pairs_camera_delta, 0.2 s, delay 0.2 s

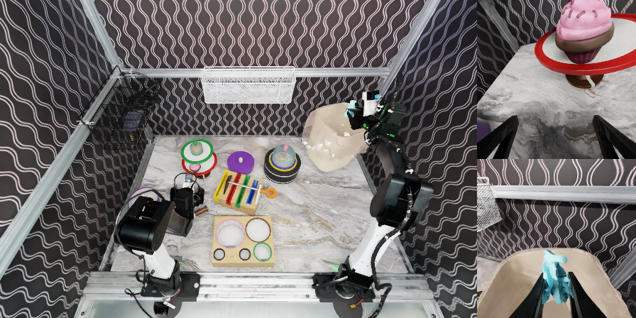R 468 -201 879, -25 -62 74, 97 -20 16, 27. L -228 130 954, -18 -44 88, 97 6 23, 92. Camera 870, -1 -63 -77

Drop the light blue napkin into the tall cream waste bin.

R: position x=-1 y=-1 z=-3 rotation rx=+0.1 ry=+0.0 rz=+0.0 grip=+35 | L: position x=+2 y=-7 z=-9 rotation rx=-0.7 ry=-0.1 rz=-0.5
